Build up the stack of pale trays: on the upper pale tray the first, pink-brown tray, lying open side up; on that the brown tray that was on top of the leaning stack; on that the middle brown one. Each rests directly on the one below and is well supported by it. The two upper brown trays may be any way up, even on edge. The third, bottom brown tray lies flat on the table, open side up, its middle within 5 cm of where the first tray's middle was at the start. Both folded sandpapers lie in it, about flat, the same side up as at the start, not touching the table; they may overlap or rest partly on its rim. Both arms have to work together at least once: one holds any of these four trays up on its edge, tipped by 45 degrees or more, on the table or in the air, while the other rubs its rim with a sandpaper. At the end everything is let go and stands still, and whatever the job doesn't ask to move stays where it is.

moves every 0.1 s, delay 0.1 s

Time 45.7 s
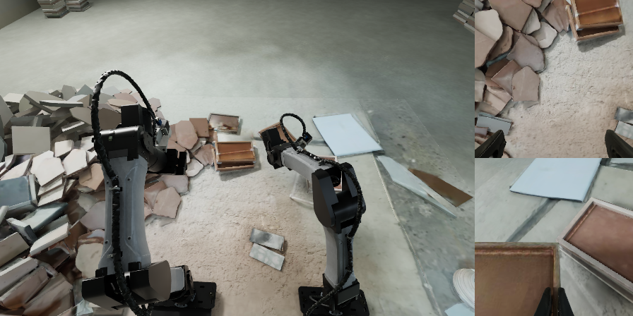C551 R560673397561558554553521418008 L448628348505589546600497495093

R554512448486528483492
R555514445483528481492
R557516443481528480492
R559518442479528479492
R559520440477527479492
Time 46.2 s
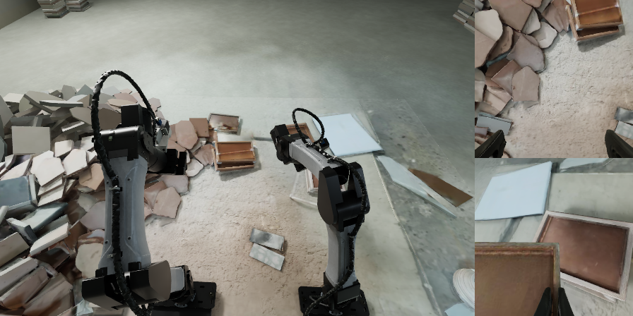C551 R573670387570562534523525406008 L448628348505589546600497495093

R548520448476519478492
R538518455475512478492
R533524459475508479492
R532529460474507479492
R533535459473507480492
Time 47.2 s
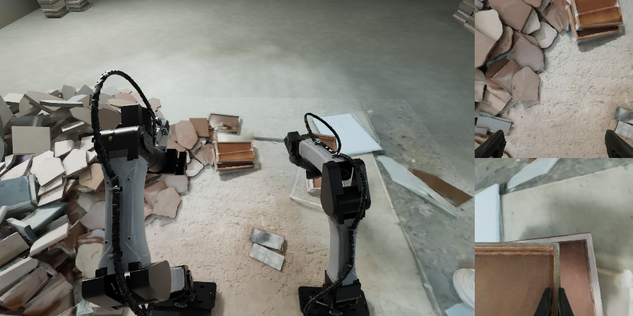C551 R587679377576564510491526404008 L448628348505589546600497495093

R519528466471497481492
R519528465471497481492
R519526464470497481492
R519526464470497481492
R519527464470497481492
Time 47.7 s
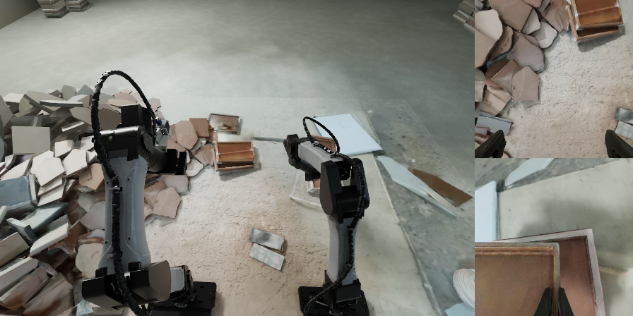C551 R587682378576564510490527404008 L448628348505589546600497495093

R519525463469497481492
R519523463469497481492
R519521463469497481492
R519520463470497481492
R519519463470497481492
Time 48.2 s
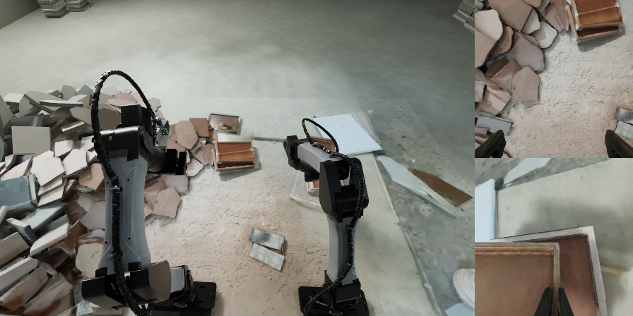C551 R587684378576564510490527404008 L448628348505589546600497495093

R520519462469497481492
R519516464470497481492
R518507469474497482492
R515498476480497485492
R511496480484498489492
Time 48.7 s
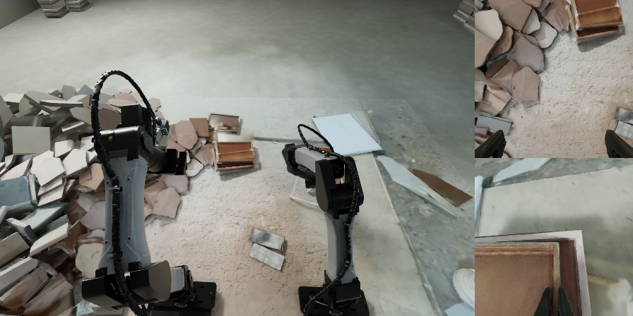C551 R589690374581558503493515401008 L448628348505589546600497495093

R509495483487499492492
R507495485488499493492
R505496487490499495492
R504496490492500497492
R503497492495500498492
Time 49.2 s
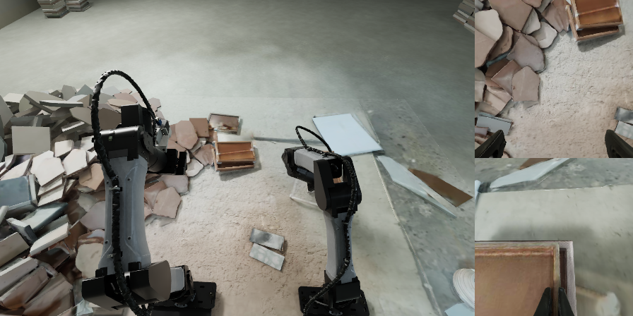C551 R591690371585552500496507400008 L448628348505589546600497495093

R502497494496500499492
R501497495497500500492
R501498496
R500498497
hold
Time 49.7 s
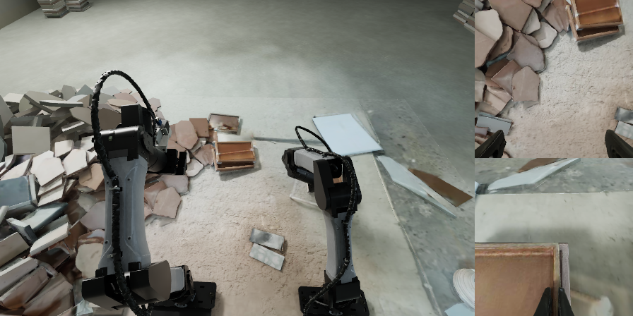C551 R592689369586550499496504400008 L448628348505589546600497495093

hold
R501495497
R502491496
R503492494
R505492492
R504492493
R502495497
R499497502
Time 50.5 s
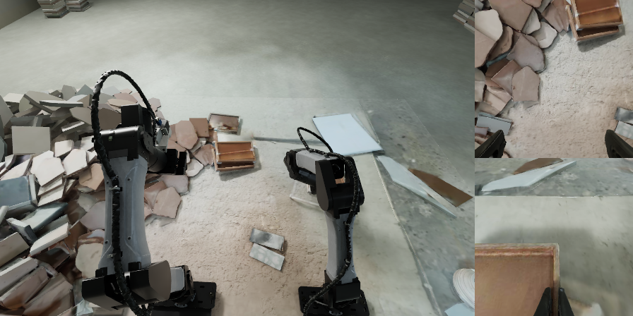C551 R594689366587549496495501400008 L448628348505589546600497495093

R498499504503499502492
R498501504503499502492
R497501504503499502492
R497500504502499502492
R497499504502500502492
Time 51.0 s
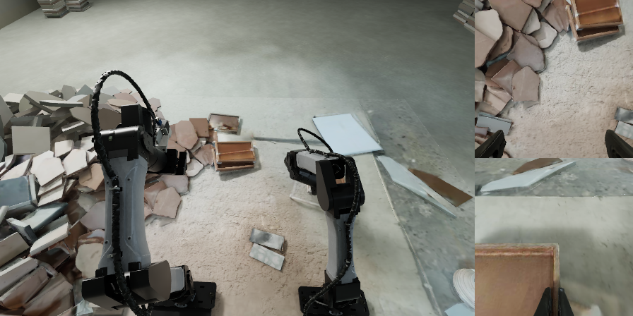C551 R594689366587549497495501400008 L448628348505589546600497495093

R497499504502499502492
R497499504502499502492
R497499504502500502492
R497499504502500502492
R497499504502500502492
R497499504502500502492
R498499503502500502492
R498499503502500502492
R498499503502500502492
R498499503502500502492
R498499503502500502492
R498499503
R498500503
R498500502
hold
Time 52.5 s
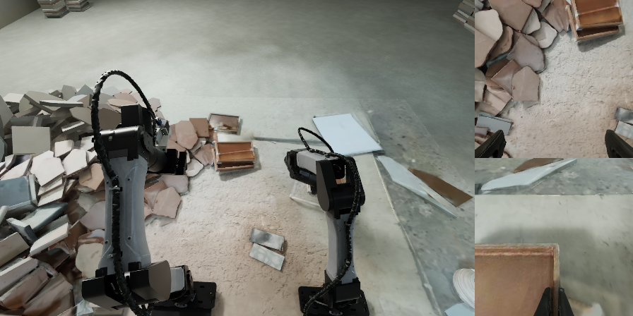C551 R594689367586550497495502400008 L448628348505589546600497495093

hold
hold
R500499500501500500531
R500499500501500500531
R500500499500500500523
R501508496496500500500
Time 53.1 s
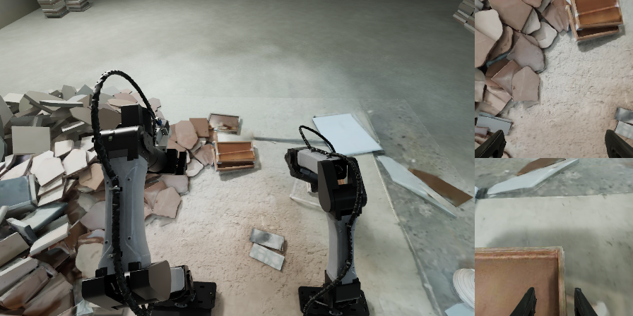C551 R593686368586551500495507400038 L448628348505589546600497495093

R501513493494500500500
R500513493494500500500
R500507494494500500500
R500501494495500500500
R501491494495500500500
R500482495496500500500
R494465501497497501500
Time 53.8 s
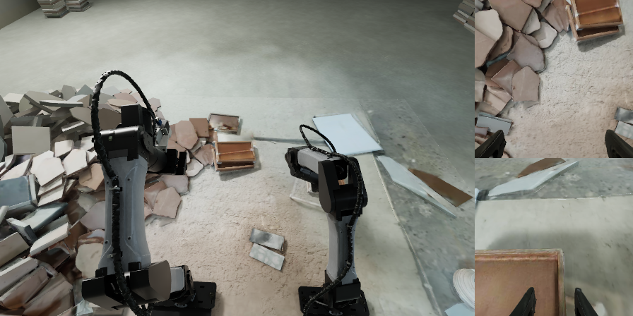C551 R594685368586551499495505400038 L448628348505589546600497495093

R488450508498493502500
R478454516498486503500
R468465521497480504500
R473482515495483504500
R472493520495482504500
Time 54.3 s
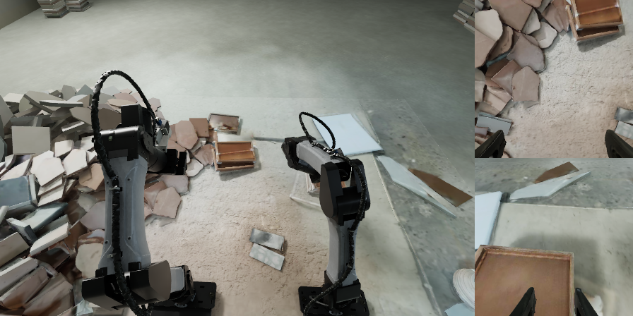C551 R588673372585552508508504400038 L448628348505589546600497495093

R470498524496480506500
R464498529498476507500
R459499532499474508500
R458499533499473509500
R459500534499472509500
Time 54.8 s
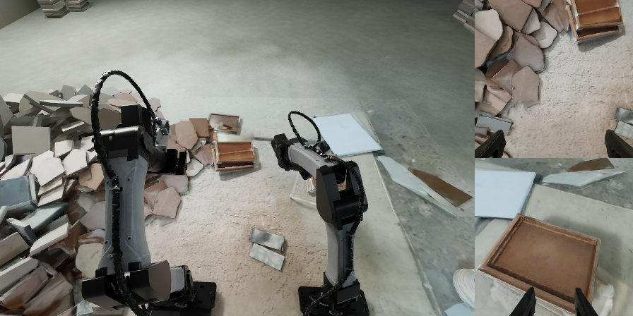C551 R576674380579556526533498406038 L448628348505589546600497495093

R459500534498471509500
R457499535498470509500
R455497537499470509500
R454497536500470510500
R454497535500469510500
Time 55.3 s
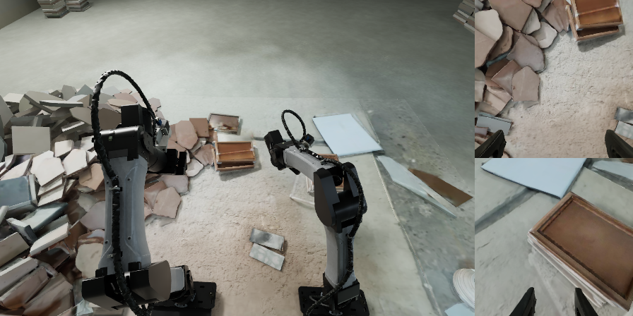C551 R563676391563563545561495421038 L448628348505589546600497495093

R453497535500469510500
R452497536500468510500
R450497536500468510500
R448497539501468510500
R446498541501468510500
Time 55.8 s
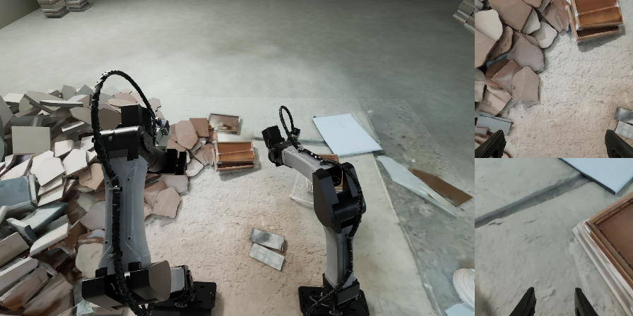C551 R551677400540571558583498445038 L448628348505589546600497495093

R445503540500467509500
R445505538499467509500
R444505537500467509500
R444503536500467510500
R457501527501475508500
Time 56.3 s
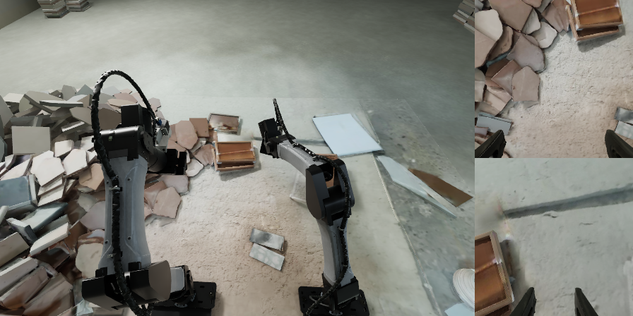C551 R535679412513575565597504475038 L448628348505589546600497495093

R459503524501476508500
R462505521500478507500
R464505522500479507500
R470510517500482506500
R476513511500486505500
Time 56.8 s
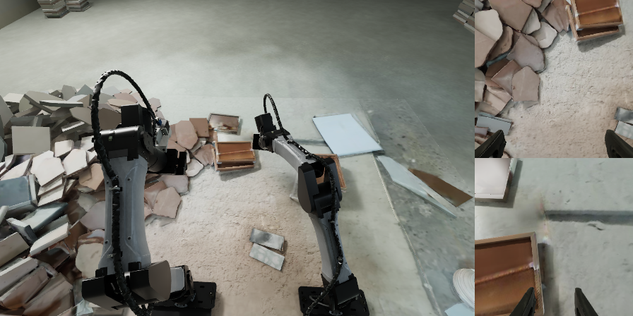C551 R523681421494576564599510498038 L448628348505589546600497495093

R480513508501489504500
R482511509502491504500
R484507510503492505500
R484504512504492505500
R484502513505493505500
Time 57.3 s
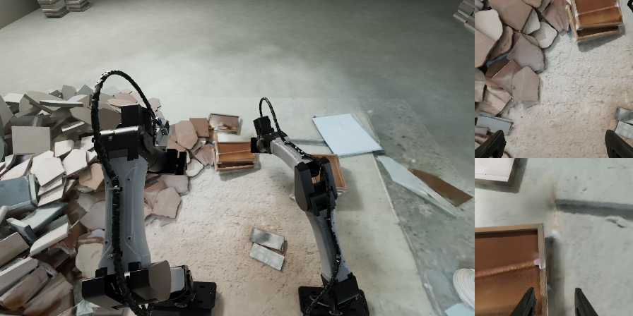C551 R520688420489579560599510505038 L448628348505589546600497495093

R483501514505493505500
R484501514505493505500
R486498513505494505500
R487496511505495505500
R488494511505495505500
